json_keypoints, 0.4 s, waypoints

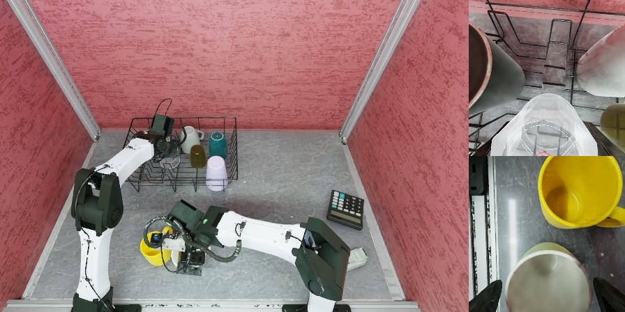R 150 79 104, -1 41 -91, 100 1 0, 98. L 553 199 94, 56 9 -82, 12 -99 -2, 69. Camera -107 -58 879, 63 -1 -78, 0 -100 1
{"right": {"points": [151.1, 30.4, 213.3, 91.2, 78.4, 103.8, 209.2, 79.9, 103.5]}, "left": {"points": [485.9, 188.1, 192.6, 558.6, 154.7, 92.7, 547.5, 242.8, 94.7]}}

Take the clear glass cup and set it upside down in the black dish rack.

{"right": {"points": [151.3, 29.7, 195.1, 90.2, 79.0, 86.5, 209.4, 80.2, 85.4]}, "left": {"points": [482.1, 190.4, 186.7, 554.9, 177.1, 89.3, 548.5, 224.5, 89.7]}}
